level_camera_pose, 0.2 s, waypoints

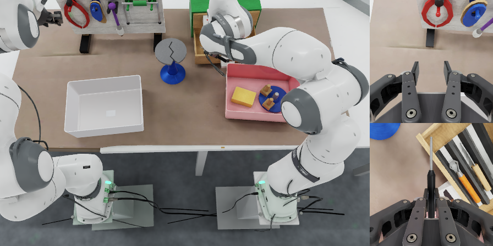R 130 976 729, 3 100 4, 57 -5 82, 13. L -497 767 717, -4 87 49, 100 0 8, 44. Camera 1110, -1 92 38, 100 1 0
R533744432503600504557495582013 L376692429496587549600500508044

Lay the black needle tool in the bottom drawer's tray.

R538741439503599510543490590000
